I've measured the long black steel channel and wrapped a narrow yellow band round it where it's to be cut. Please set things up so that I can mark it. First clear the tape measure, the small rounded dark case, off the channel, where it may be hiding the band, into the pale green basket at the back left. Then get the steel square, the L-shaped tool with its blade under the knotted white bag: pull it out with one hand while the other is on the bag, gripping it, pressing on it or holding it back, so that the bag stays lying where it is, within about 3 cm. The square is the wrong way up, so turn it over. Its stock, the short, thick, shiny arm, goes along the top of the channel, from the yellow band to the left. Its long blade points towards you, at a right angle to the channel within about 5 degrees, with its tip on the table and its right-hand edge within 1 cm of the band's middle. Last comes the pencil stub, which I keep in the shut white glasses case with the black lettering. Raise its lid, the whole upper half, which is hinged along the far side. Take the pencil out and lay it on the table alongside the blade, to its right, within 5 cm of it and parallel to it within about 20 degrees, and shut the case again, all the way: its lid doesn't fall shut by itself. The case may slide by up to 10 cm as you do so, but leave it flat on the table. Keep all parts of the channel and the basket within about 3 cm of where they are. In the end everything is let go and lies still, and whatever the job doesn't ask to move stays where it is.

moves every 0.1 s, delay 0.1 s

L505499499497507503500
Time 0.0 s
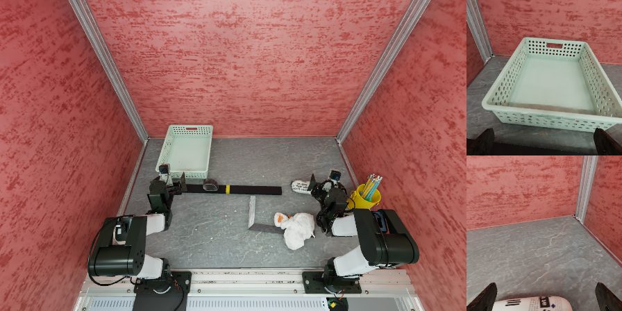C551 R596696376521518596597503478095 L428695380495527596600499505095

L510498498495513506500
L519495497491524510500
L525490498489532513500
L531490497486538515500
L535497492483542516500
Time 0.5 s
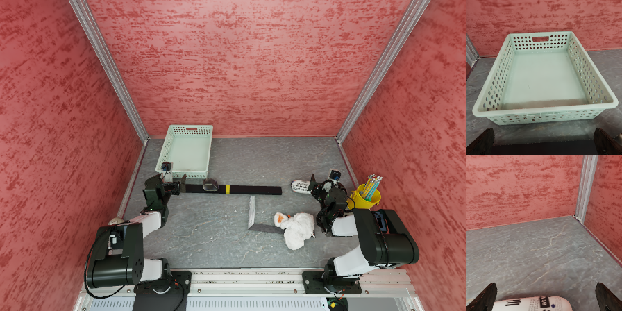C551 R596696376521518596597503478095 L431693380510535593599508486095

L537506488481544517500
L537510484480544516500
L537514484479544516495
L536518483478544516495
L535520482478544515490
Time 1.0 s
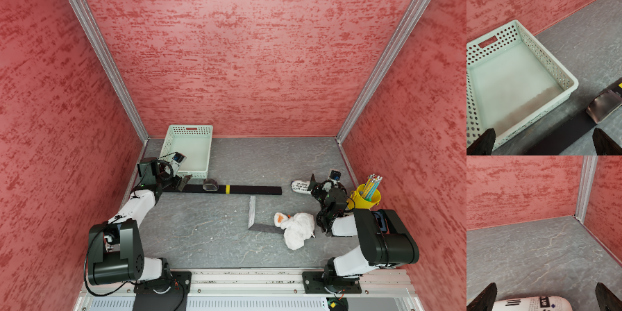C551 R596696376521518596597503478095 L441690382540556572577522441092

L535520480478544515492
L535519480478544514488
L534518479478544514492
L531517479478542514489
L527517477478540514493
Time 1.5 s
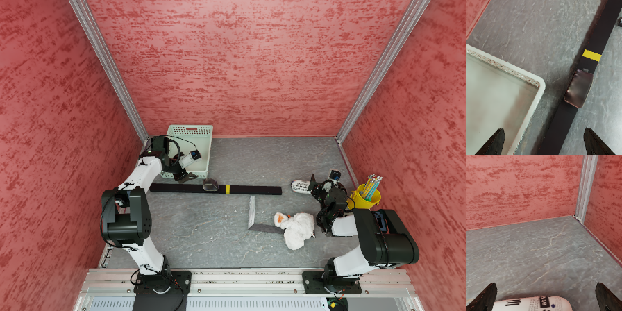C551 R596696376521518596597503478095 L453695384552579534533518407074

L519514475480532512494
L511512474483525510500
L504508473486515506500
L500504477489509503500
L500503482492505501500
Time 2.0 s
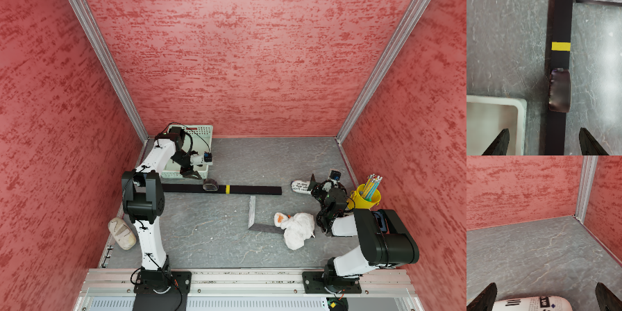C551 R596696376521518596597503478095 L460698382547588506499507400067

L501502487493503500500
L501502489494502500500
L501502490494501500500
L501502492495501500500
L501501495497501500500
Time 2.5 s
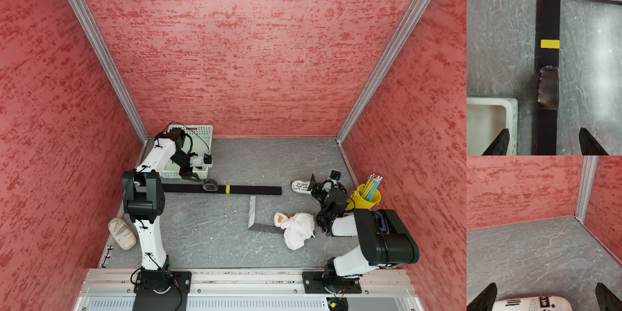C551 R596696376521518596597503478095 L459699379546589501496503400067

L502500497
L501500499
L501499500
hold
hold
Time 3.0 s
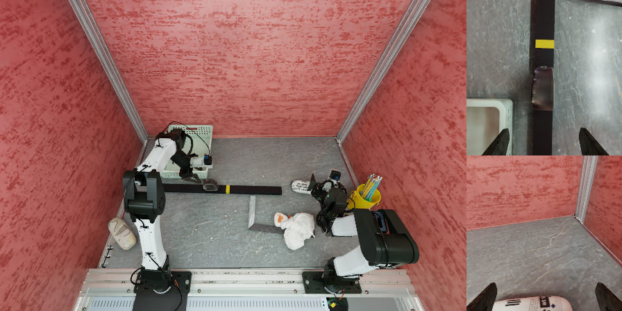C551 R596696376521518596597503478095 L460699378546589498495501400067

L505508500
L511517500
L518531499500499499494
L523542499499498499494
L522541502500497499490
L519537506502497499493
L513527508502496499494
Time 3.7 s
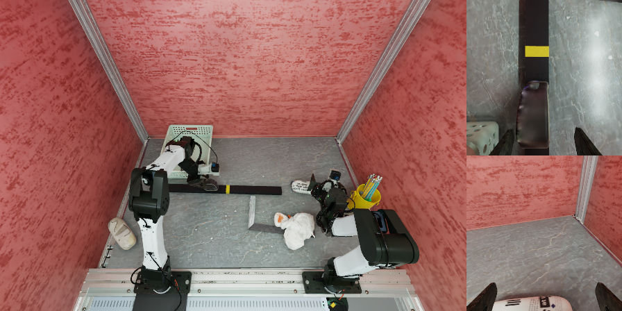C551 R596696376521518596597503478095 L467711376546589495493498400056

L508519508502496499500
L504511506502497499500
L502508503
L501506500
L501505499
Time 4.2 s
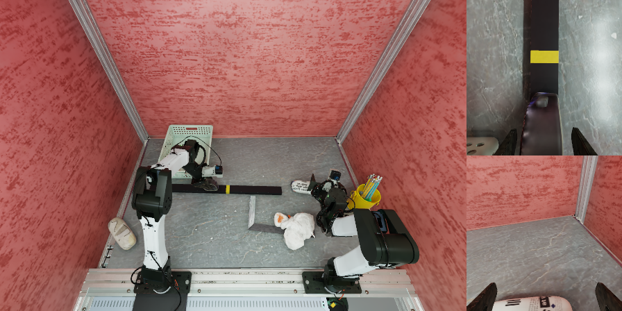C551 R596696376521518596597503478095 L470716378546589498494501400052

L501506498
L500506498
L500504499
hold
hold
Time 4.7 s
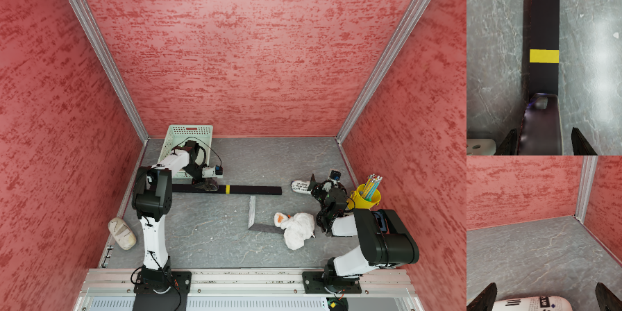C551 R596696376521518596597503478095 L470717378546589499495501400052

hold
hold
hold
L500501499499500500460
L500501499499500500460
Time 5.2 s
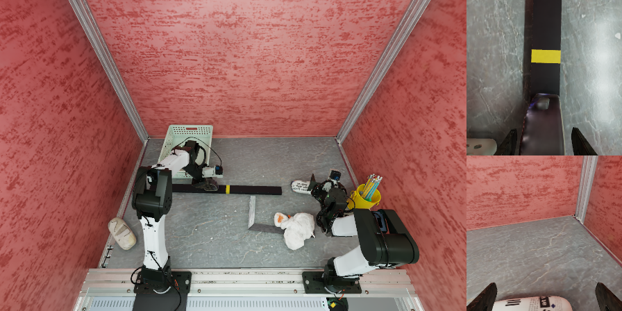C551 R596696376521518596597503478095 L470717378546589499496501400043

L500500499500500500467
L500500501501500501471
L500500501501500501471
L500500501501500501471
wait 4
L498485500500498500490
L497469499500496500490
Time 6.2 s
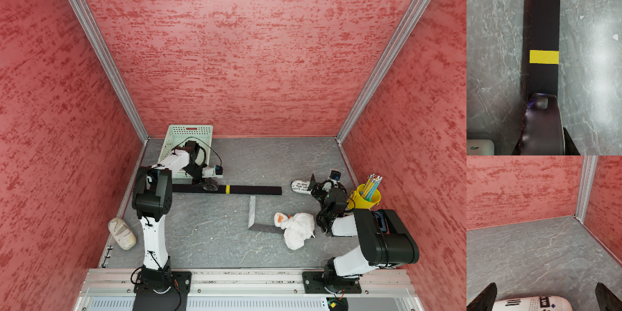C551 R596696376521518596597503478095 L470717377547588498496500400030

L496442500501493500490
L494415501502491499490
L493395506505489497490
L492390506505488496490
L483415513503479495490
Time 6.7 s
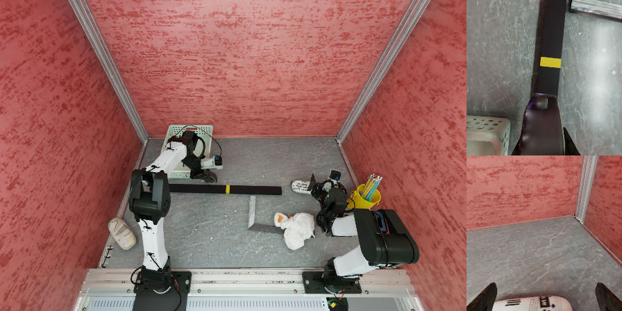C551 R596696376521518596597503478095 L469699380545589503504501400030

L473442521499471495490
L465467534498463494490
L462476548501460493490
L462486560503458493490
L461491567504457493490
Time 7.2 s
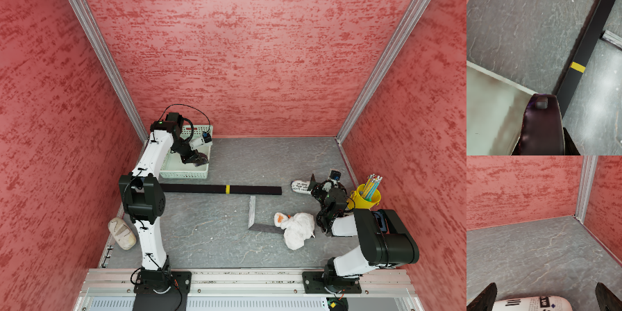C551 R596696376521518596597503478095 L459683391544588520541501409030

L461496570506457493490
L461498571508458494490
L468495559509466495490
L474491549510473496490
L483483533510483497490
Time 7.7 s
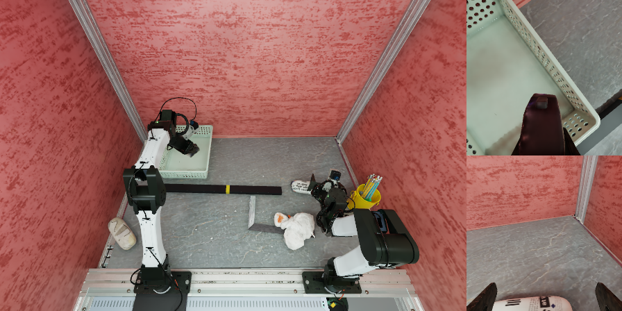C551 R596696376521518596597503478095 L446691412533587537578497438030

L489477524510490498490
L492474519510495499490
L493475517510497499490
L493477515509498499490
L494479514509498500490
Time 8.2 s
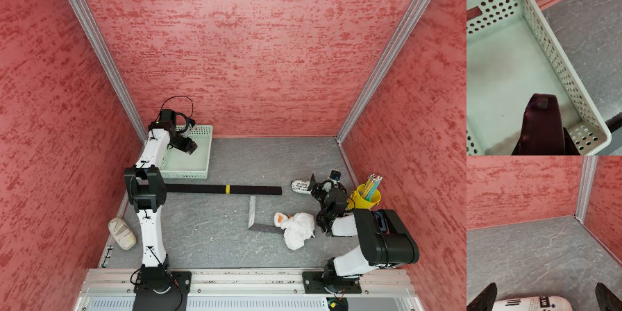C551 R596696376521518596597503478095 L444691416530586542584497447030

L494481512508499500490
L496487508506499500490
L499491504503500500490
L500494501
L501495500
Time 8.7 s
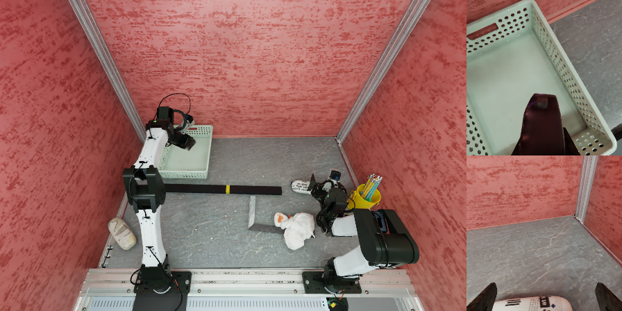C551 R596696376521518596597503478095 L442687419529583548585500448030

L501498499
L501499498
L501500498
L501500498
L501500498
L501500498
L501500498
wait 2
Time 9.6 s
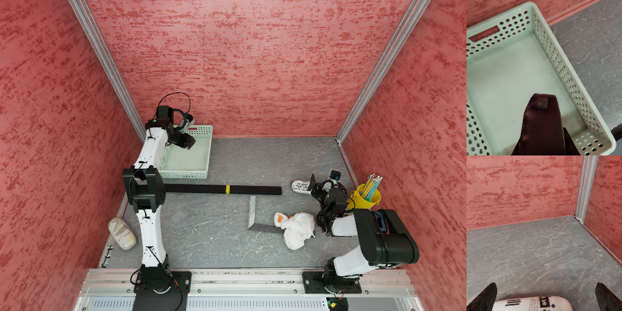C551 R596696376521518596597503478095 L442686419529583548585500448030

hold
L501513502
L501526504
L500549508
L500564511
L500568516
L500570520504500500490
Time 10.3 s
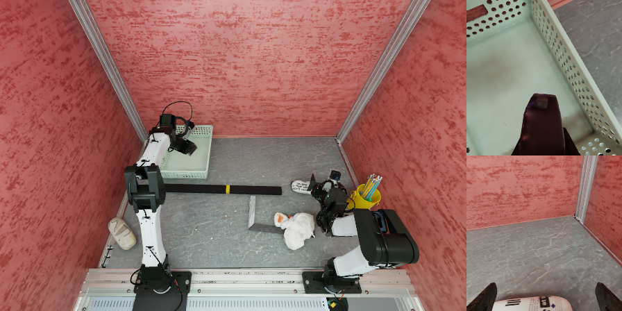C551 R596696376521518596597503478095 L442700419529584546585499448030

L500559517504500500490
L500546513
L500528510503500500490
L500518510503500500490
L500515506
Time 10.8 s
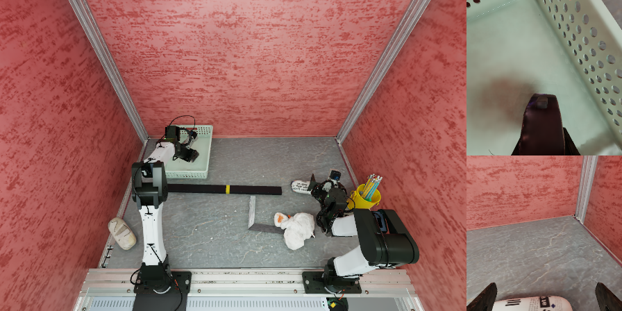C551 R596696376521518596597503478095 L442716423529583548585500448030

L500516502
L500516500
L500515500
L500515499499500500528
L501515499499500500528
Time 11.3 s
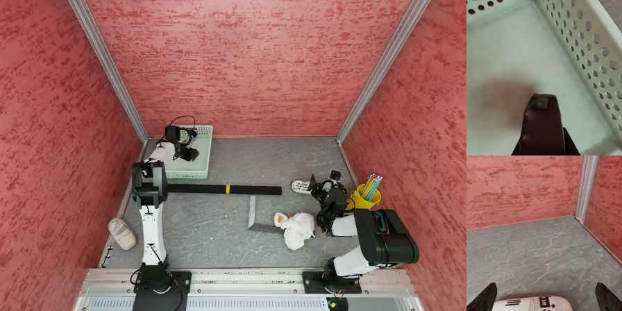C551 R596696376521518596597503478095 L442716425529582549585501448032

L501514498498500500525
L500516495496500500500
L500516493495500500500
L500512493496500500500
L500506494
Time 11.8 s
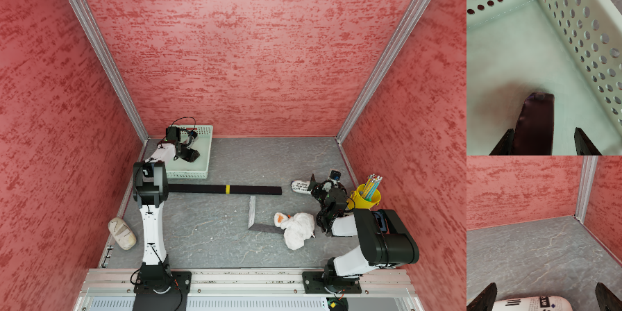C551 R596696376521518596597503478095 L442719425529582550585502448058

L500501497
hold
hold
hold
hold
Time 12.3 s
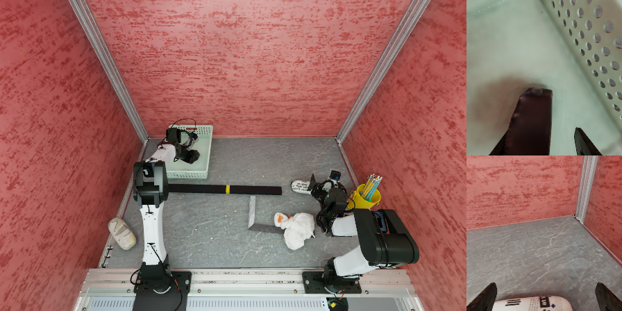C551 R596696376521518596597503478095 L442720424529583549585501448058

L500498500
L500498501
L500497501
L500497501
L499498501
L500498501
L500498501
L500498501
L500482499
L501465497500499500500
R496499494496499500500 L502438493500498500500
